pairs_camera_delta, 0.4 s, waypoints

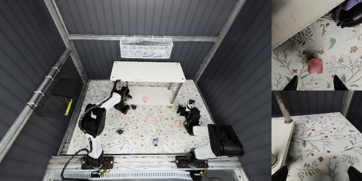R 396 124 926, 14 -52 84, 99 13 -9, 94. L -102 166 930, 3 58 82, 83 44 -35, 56. Camera 885, 1 -64 -77

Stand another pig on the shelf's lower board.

R: position x=+0 y=+0 z=+0 | L: position x=+0 y=+23 z=+30 rotation rx=+0.0 ry=+0.3 rz=+0.4 grip=-1
